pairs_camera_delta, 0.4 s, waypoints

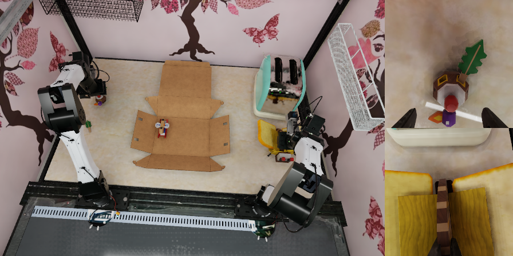R 379 48 944, 1 -2 100, 100 7 -1, 9. L -451 -156 1071, -7 26 96, 98 -17 12, 69. Camera 915, 2 -50 -87

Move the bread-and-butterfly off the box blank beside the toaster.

R: position x=+2 y=+3 z=+11 rotation rx=+0.6 ry=+0.3 rz=+0.0 grip=-9 | L: position x=+0 y=+0 z=+0 grip=+1
